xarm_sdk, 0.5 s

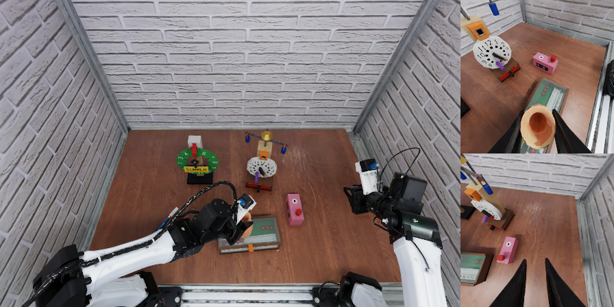R 269 -321 241, 76 15 -63, 20 -98 0, 28. L 205 6 168, 47 -67 -57, -82 -58 0, 41. Camera -108 50 896, 62 0 -79, 0 -100 0
right.set_servo_cartesian([268.6, -321.3, 240.7, 179.8, -50.9, 11.7])
right.set_gripper_position(253)
left.set_servo_cartesian([204.9, 6.1, 167.6, 179.9, -55.2, -54.6])
left.set_gripper_position(369)

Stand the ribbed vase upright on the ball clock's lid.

right.set_servo_cartesian([268.8, -321.3, 241.0, 179.8, -51.0, 11.7])
left.set_servo_cartesian([202.9, 8.5, 162.3, 179.8, -54.1, -54.9])
left.set_gripper_position(649)
